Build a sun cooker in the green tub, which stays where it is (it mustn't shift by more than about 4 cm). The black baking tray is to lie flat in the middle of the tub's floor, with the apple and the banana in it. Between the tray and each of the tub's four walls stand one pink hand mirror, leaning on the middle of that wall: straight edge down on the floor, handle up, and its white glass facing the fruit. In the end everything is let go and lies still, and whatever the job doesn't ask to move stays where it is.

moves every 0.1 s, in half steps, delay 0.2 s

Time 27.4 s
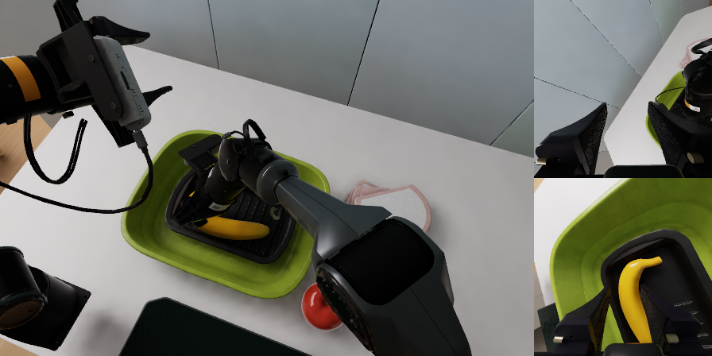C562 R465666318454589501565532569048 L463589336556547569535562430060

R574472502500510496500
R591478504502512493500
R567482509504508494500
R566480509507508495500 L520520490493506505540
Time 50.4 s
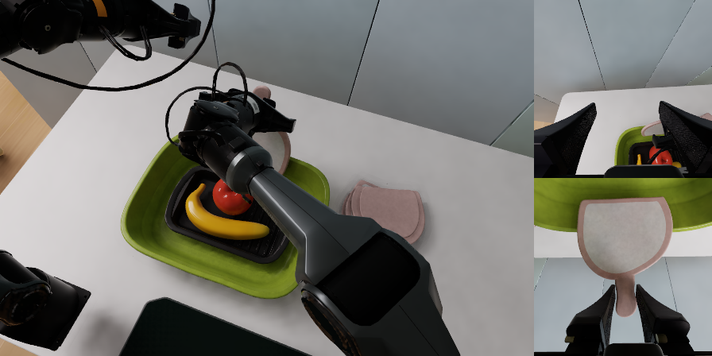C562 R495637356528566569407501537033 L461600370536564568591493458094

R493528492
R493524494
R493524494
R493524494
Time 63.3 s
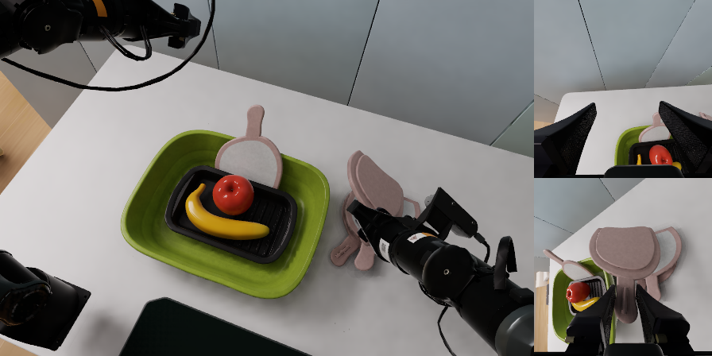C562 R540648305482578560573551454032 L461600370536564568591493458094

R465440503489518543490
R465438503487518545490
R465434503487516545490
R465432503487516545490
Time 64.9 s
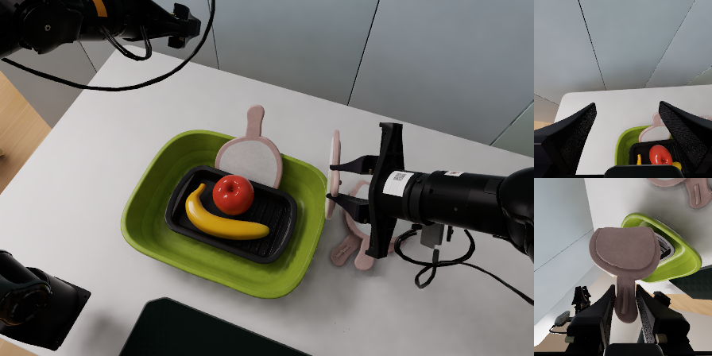C562 R520617308436561547488553416032 L461600370536564568591493458094

R479518495465508537490
R483524494464508535490
R491536488463508531490
R498540484463508527490
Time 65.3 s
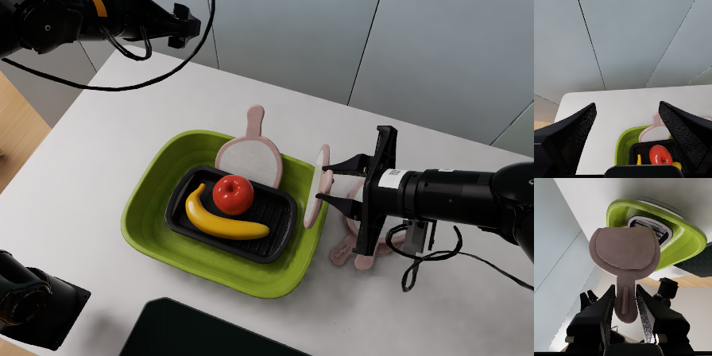C562 R518621308429557541475534409032 L461600370536564568591493458094

R500534483470506522490
R500526483477504517490
R499520485480502516490
R499516485483502513490
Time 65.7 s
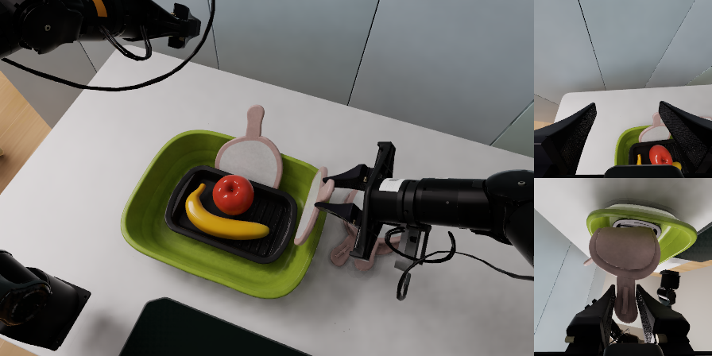C562 R519628307425556536468517407032 L461600370536564568591493458094

R497512486485502512490
R497510486487502511490
R497510486488502513490
R497510486488500513490
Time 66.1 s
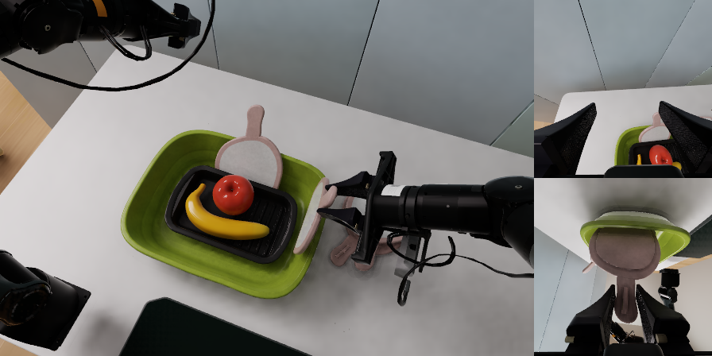C562 R520632306424556533465509407032 L461600370536564568591493458094

R496508489489500511490
R492500490493498509490
R493498492495500508490
R493496492495500508490
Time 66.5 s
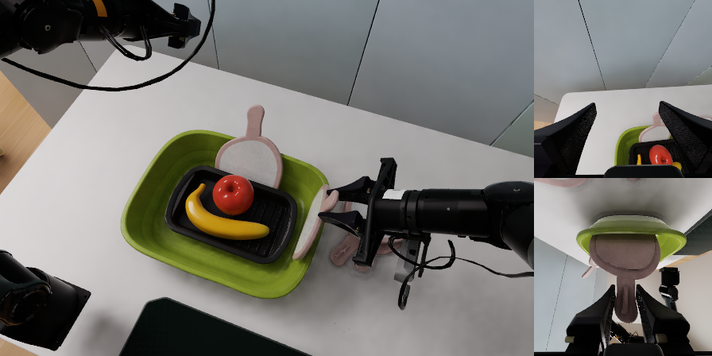C562 R521634306423556532464503407032 L461600370536564568591493458094

R495494491497500508490
R493494492497498508490
R493494492497498508490
R493494492498498505490
R495496493
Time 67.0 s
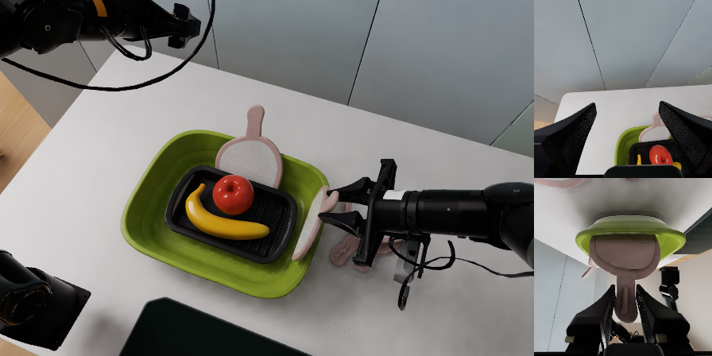C562 R521634305423555531464502407032 L461600370536564568591493458094

R497498497
hold
hold
hold
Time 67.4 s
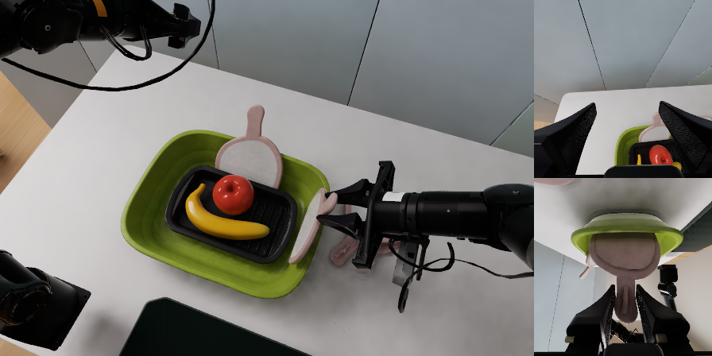C562 R520634304421554530464500407032 L461600370536564568591493458094

hold
R499504498
R497510497498500501490
R496514495
R496518495
R495520498
R494522502
R496524506
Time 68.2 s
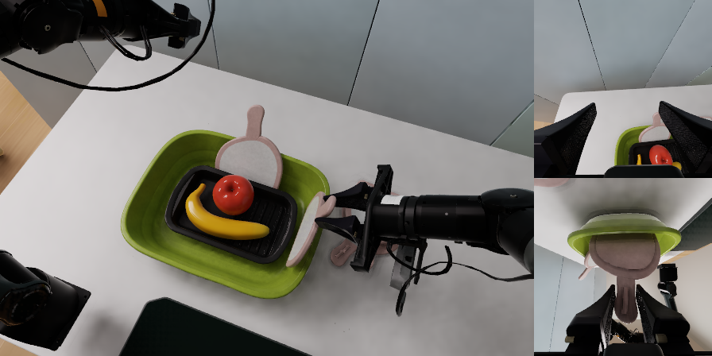C562 R519635303421553530464498407032 L461600370536564568591493458094

R496524506
R495520504
R494520502
R493522503
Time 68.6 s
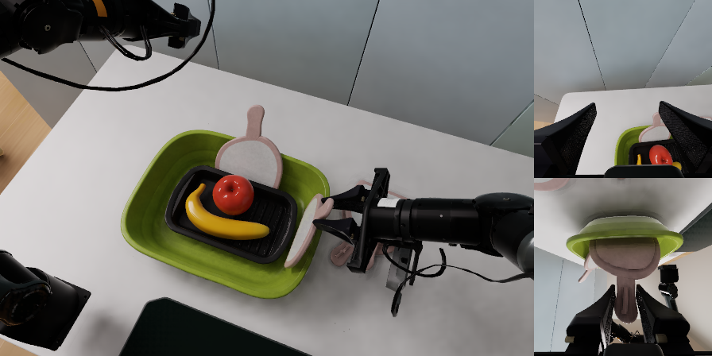C562 R519638304421553530463498407032 L461600370536564568591493458094

R493524503
R494522502
R494522502
R493522503
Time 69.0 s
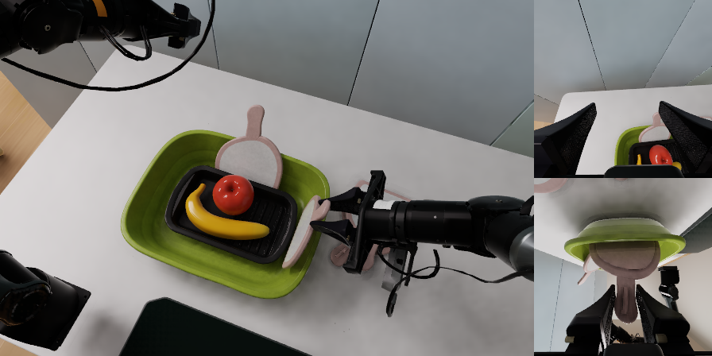C562 R518640304421553530463498407032 L461600370536564568591493458094

R494520502
R496516501
R498512501
R498510501
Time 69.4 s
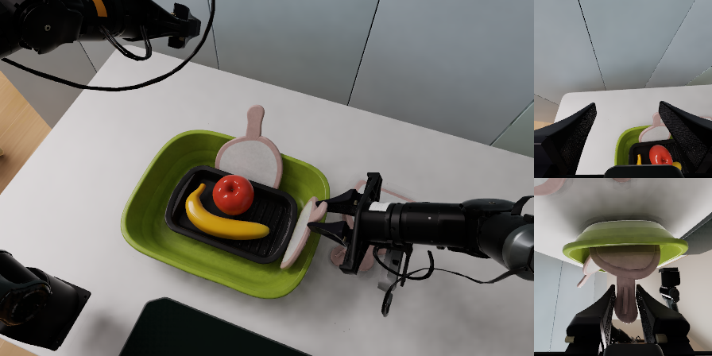C562 R517642305421553530463498407032 L461600370536564568591493458094

R498508501
R497508499
R498506501
R500504500
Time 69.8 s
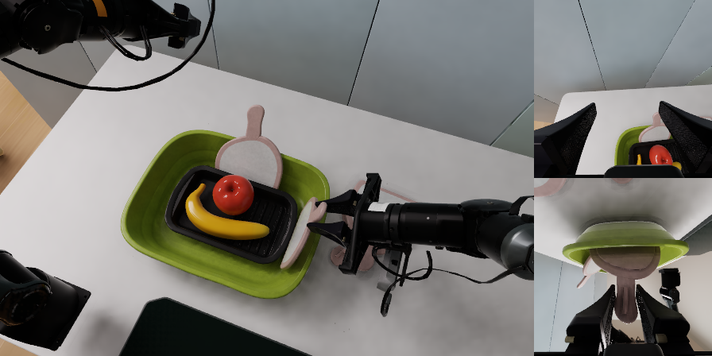C562 R517643305421553530463498407032 L461600370536564568591493458094

hold
hold
hold
R502502499499500498526
R502502499497500499526
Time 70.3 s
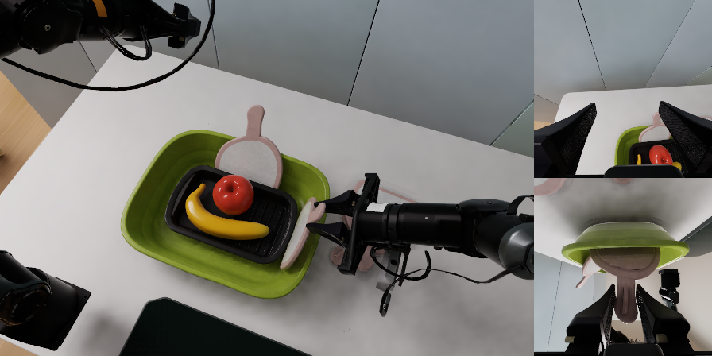C562 R517643305421553530464499407032 L461600370536564568591493458094

R500502500497500499521
hold
hold
hold
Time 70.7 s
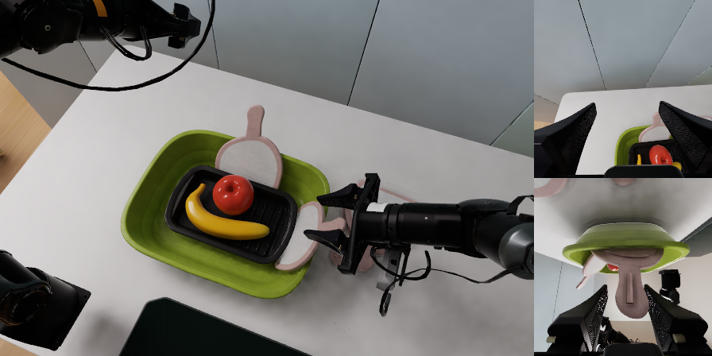C562 R517644305421554530463499407057 L461600370536564568591493458094

hold
R512484498
R521470494
R534450487
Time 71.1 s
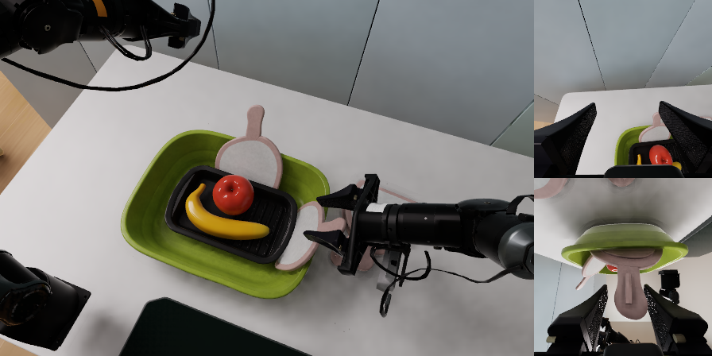C562 R517644304421554529464498407057 L461600370536564568591493458094

R543434484
R539436479510490492489
R534446476517482483489
R534464476520476473494
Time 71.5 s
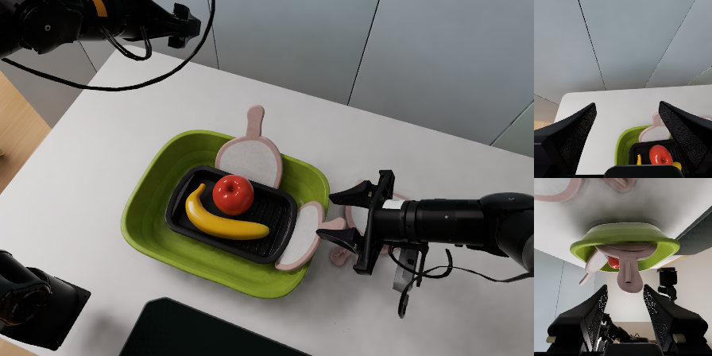C562 R522638303422555529464498407055 L461600370536564568591493458094

R540478476520474469500
R546496485518474468500
R550508492515472466500
R549520500515470466500
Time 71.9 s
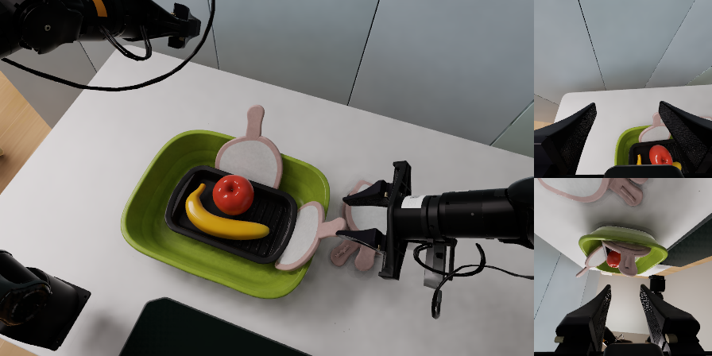C562 R528633300427564525477511403046 L461600370536564568591493458094

R550528507513468467500
R546536508509466469500
R540540508509466469500
R532542505508464469500
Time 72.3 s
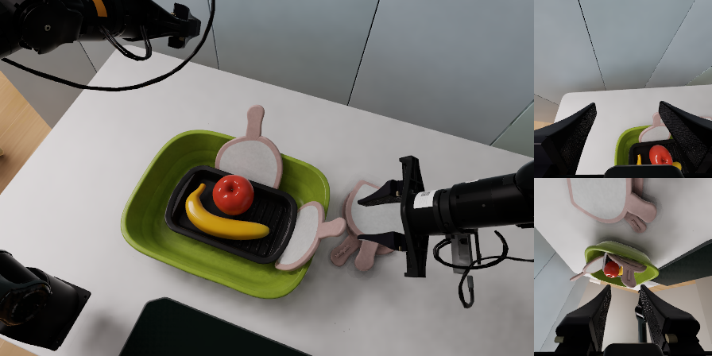C562 R536636300436575519496521402046 L461600370536564568591493458094

R522544502508462469500
R516544502508462471500
R514544503508462471500
R511542502507460474500
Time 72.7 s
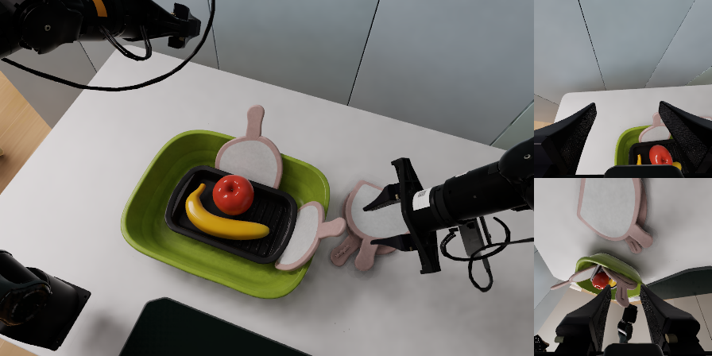C562 R540643301447584509519522404046 L461600370536564568591493458094

R511542502507460474500
R514542503507460474500
R515542505507460474500
R517540504507458474500
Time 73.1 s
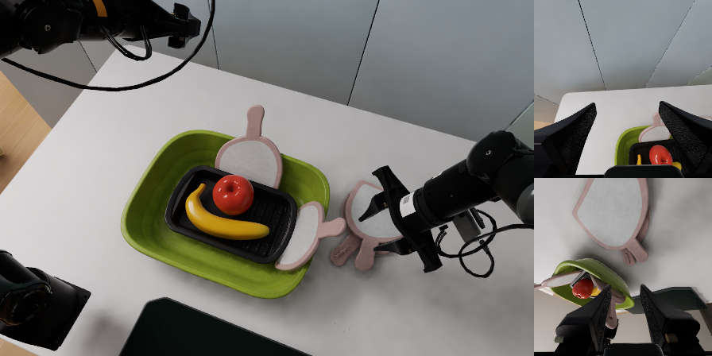C562 R541650300458591501542520412046 L461600370536564568591493458094

R517538506507458474500
R519534506506460476500
R518530508507464478500
R515524507504470483500
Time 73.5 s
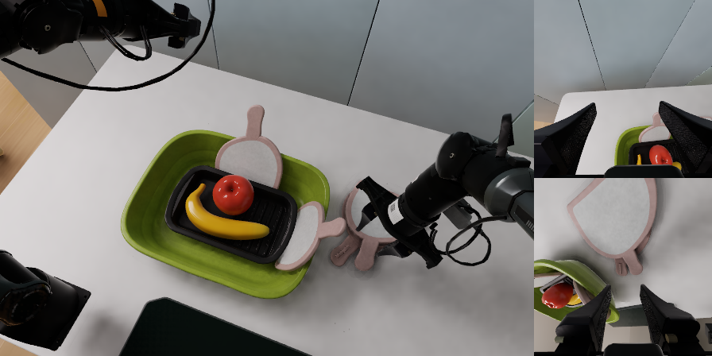C562 R543657300472596494563514424046 L461600370536564568591493458094

R512518508505472485500
R509516507505474485500
R509516507505474485500
R507512508505478490500
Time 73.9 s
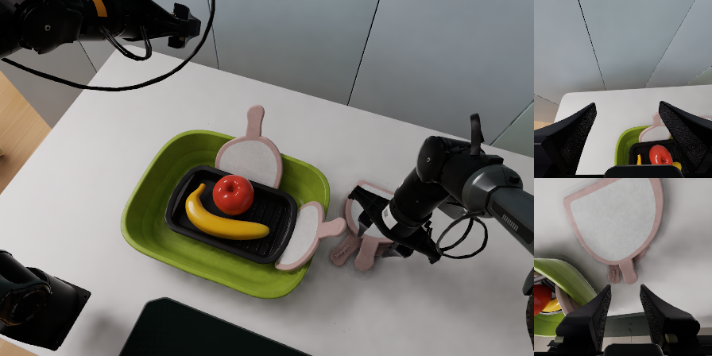C562 R545661300482598491576508435046 L461600370536564568591493458094

R507512506504472488500
R503514507504466483500
R503510507504472488500
R503504507504484494500
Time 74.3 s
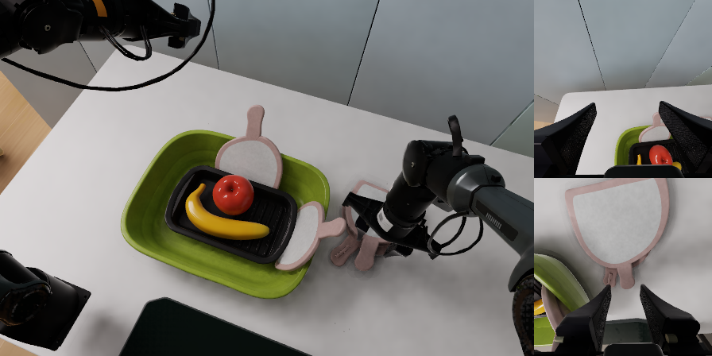C562 R546664300492599490585502448046 L461600370536564568591493458094

R505500507504492499500
R502500506
R502498506
R501498504
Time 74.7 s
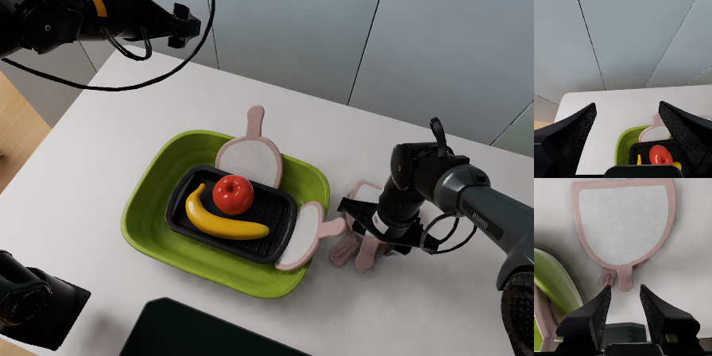C562 R546665301495599490588500453046 L461600370536564568591493458094

hold
R502516499
R501532497502496499500
R500534494
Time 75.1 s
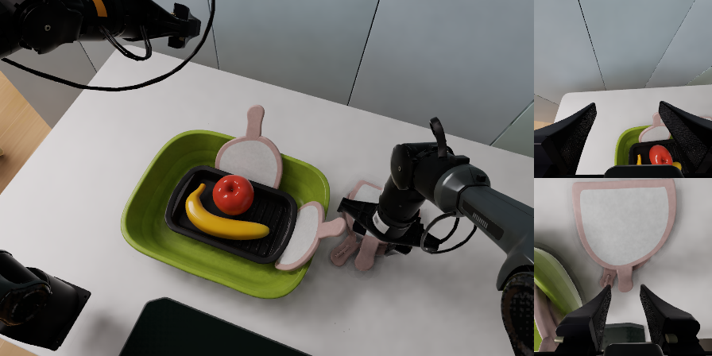C562 R546665301495599491589500454046 L461600370536564568591493458094

R501534491
R500530494
R500528494
R500524494
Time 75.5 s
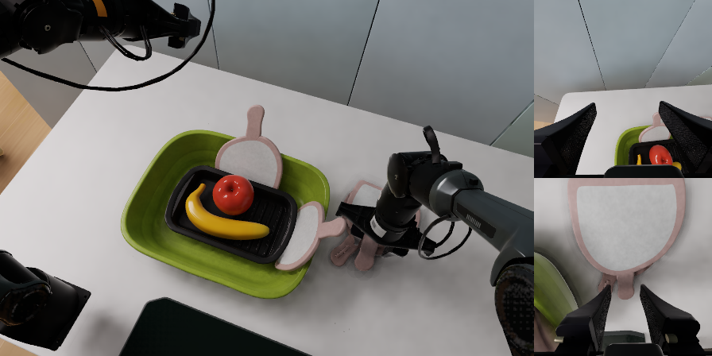C562 R546669301496600493590501456046 L461600370536564568591493458094

R500522494
R500522494
R499520492
R499518492
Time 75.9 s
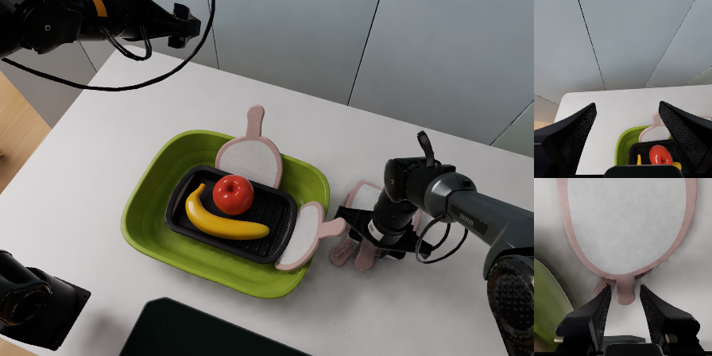C562 R546673301496600493590501456046 L461600370536564568591493458094

R499514492
R500510494
R500508494
R499506492
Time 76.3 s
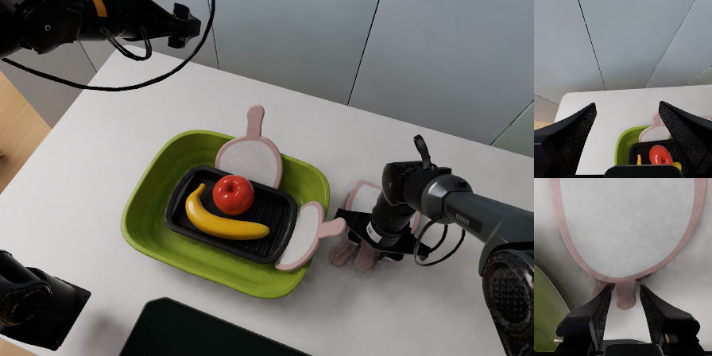C562 R546675301496600493590501456046 L461600370536564568591493458094

R499506492
R501504491497500499460
R500504494497500499460
R500502496498500501468
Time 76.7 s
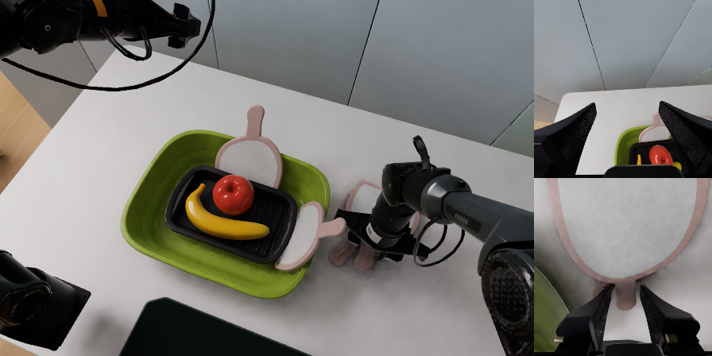C562 R546675301496600492590500456039 L461600370536564568591493458094

R500502496498500501468
R499502498498502501468
hold
hold
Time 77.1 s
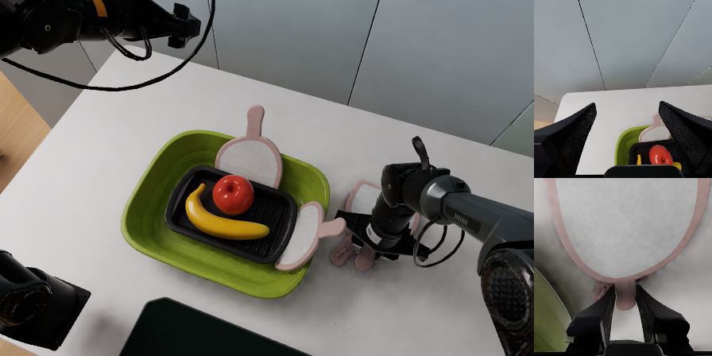C562 R546675300496600492590500456032 L461600370536564568591493458094

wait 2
R500488500
R500474500
R500450500
R500426500
R510416531507514508490
R516420558514526514490
R503422576517536521490
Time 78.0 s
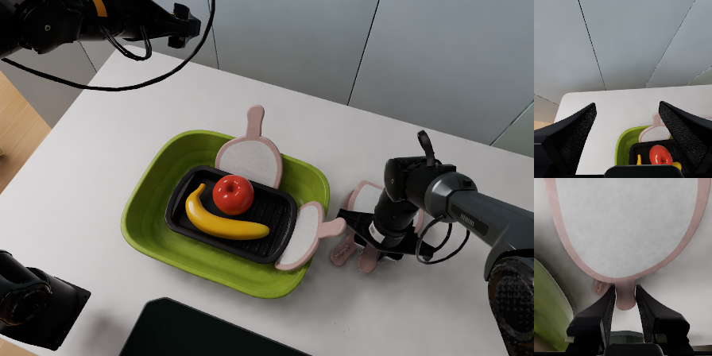C562 R546669300495599490589499455032 L461600370536564568591493458094

R485418578518538525490
R458414576517538528490
R440410574516538530490
R431416560513532529490
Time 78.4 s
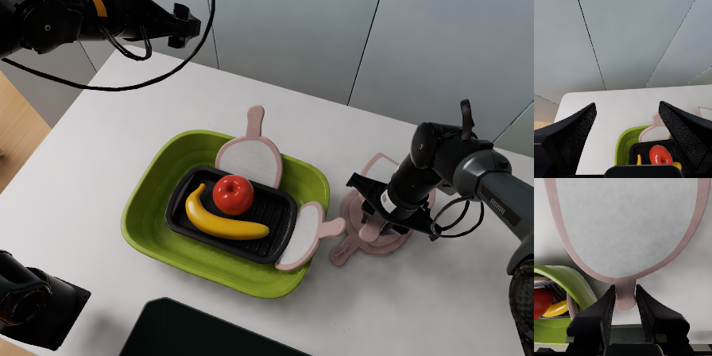C562 R546660310484599498580512441032 L461600370536564568591493458094

R426426547511526528490
R422434538507522525490
R419438529506520526490
R417440523504518526490
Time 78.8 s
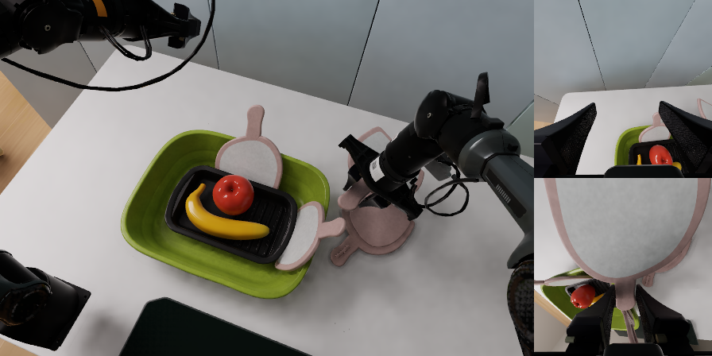C562 R534649320468595508563527427032 L461600370536564568591493458094

R415444517503518525490
R439454515503512518490
R438456513503512518490
R431452511502512521490
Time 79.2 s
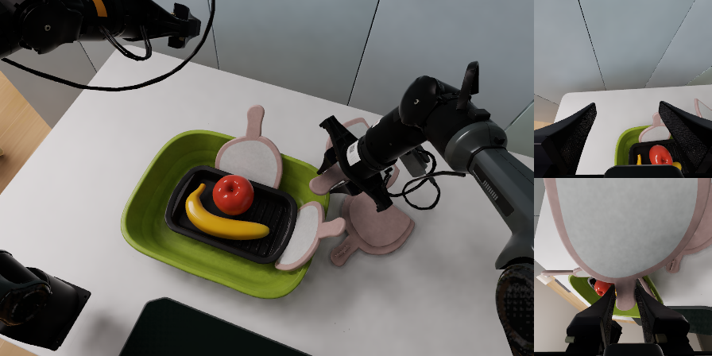C562 R523644323459591511553534422032 L461600370536564568591493458094

R419448512500514523490
R438456511502510516490
R437456509503512518490
R431454509502512521490
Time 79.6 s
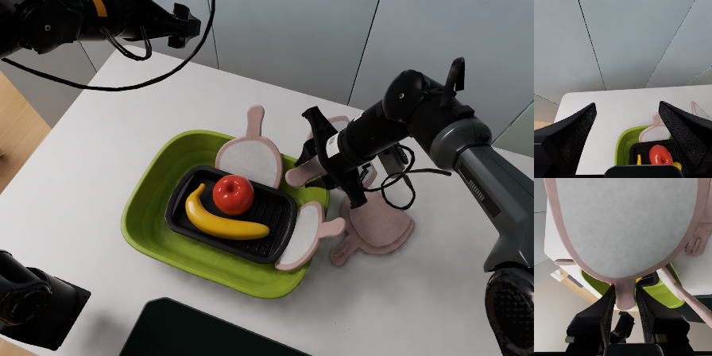C562 R513639324451586513544537418032 L461600370536564568591493458094

R417448512500514523490
R438456511501512519490
R437456509501512519490
R431456509500514522490
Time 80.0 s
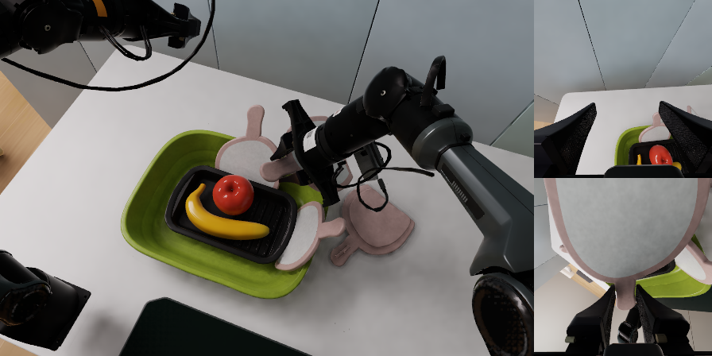C562 R500635324443581514534538414032 L461600370536564568591493458094

R416450510497516525490
R435456510499512520490
R434456508497512520490
R430454507498514522490
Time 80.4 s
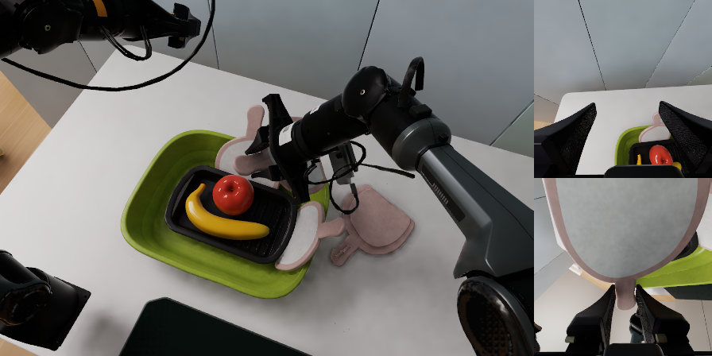C562 R490631324436576515524538410032 L461600370536564568591493458094

R417450508495516526490
R409448507492516529490
R407446508490518530490
R411448508492516529490
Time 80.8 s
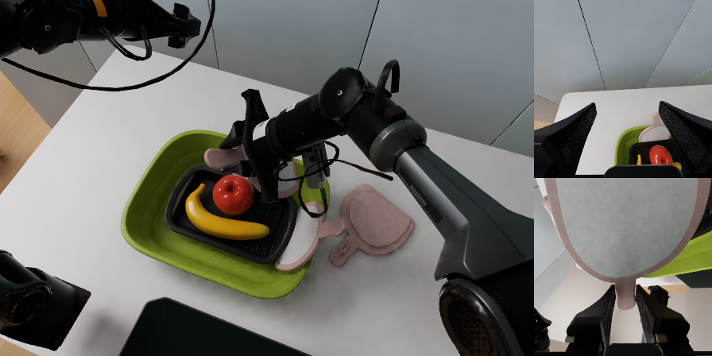C562 R478628324430569516514535407032 L461600370536564568591493458094

R411452513490516530490
R410454517488516530490
R417458517487516528490
R418468521487516528490
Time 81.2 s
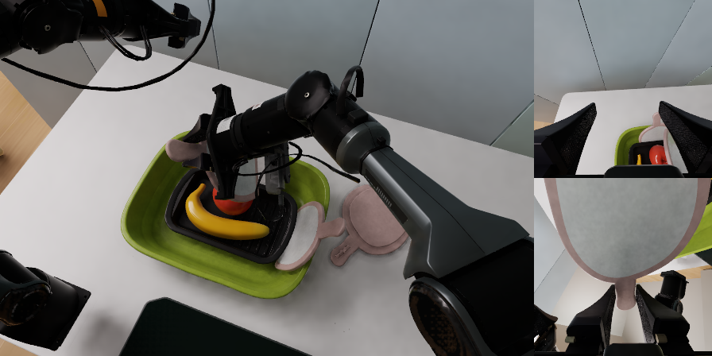C562 R464625325422561517501528404032 L461600370536564568591493458094

R417478525487516528490
R419482529487516528490
R420490531487516528490
R420494532487516528490
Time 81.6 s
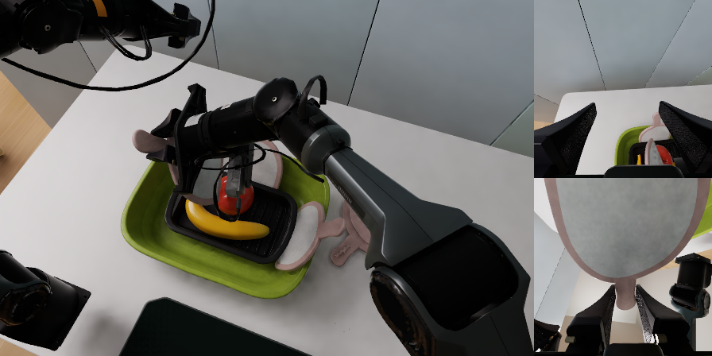C562 R452626328417553518491520402032 L461600370536564568591493458094

R427494532488514526490
R447488524493510520490
R458486520494508517490
R464486518496508517490
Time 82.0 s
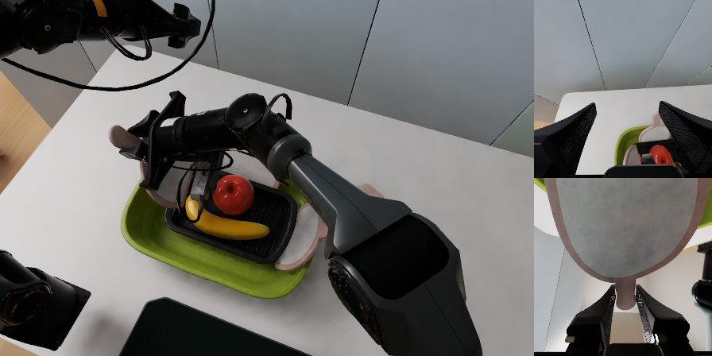C562 R439632333413544521481509402032 L461600370536564568591493458094

R466486517495506515490
R469486514497506514490
R474482510498504511490
R478476509500504511490
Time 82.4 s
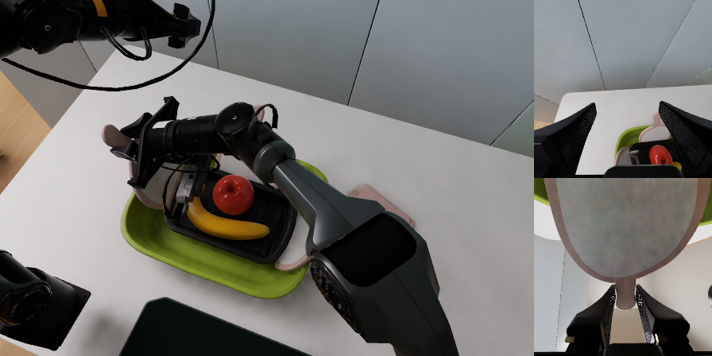C562 R435635336412541522477504403032 L461600370536564568591493458094

R480474510502504510490
R482474509502504510490
R482474509500504511490
R481474507502502510490
